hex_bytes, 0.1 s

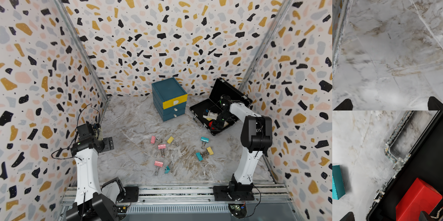R 320 804 523, -27 96 7, 45 7 89, 65. L -348 713 335, -12 89 44, 96 0 27, 76. Camera 877, 0 77 64, 100 1 0

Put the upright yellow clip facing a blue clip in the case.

7D069D80B89682066C441800800800800800800264
